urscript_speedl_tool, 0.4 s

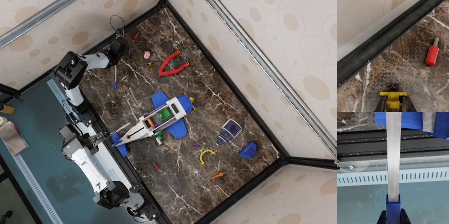R -371 1191 16, 0 100 1, 53 0 -85, 13. L -258 1309 597, 9 71 69, 99 1 -13, 18. Camera 1346, 0 99 15, 100 0 0

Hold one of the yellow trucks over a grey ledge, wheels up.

speedl(in_tool([0.000, -0.001, 0.027, 0.00, 0.00, 0.00]), a=5) # right
rq_move(231) # right
speedl(in_tool([0.021, 0.000, -0.021, 0.00, 0.00, 0.00]), a=5) # left
rq_move(255) # left
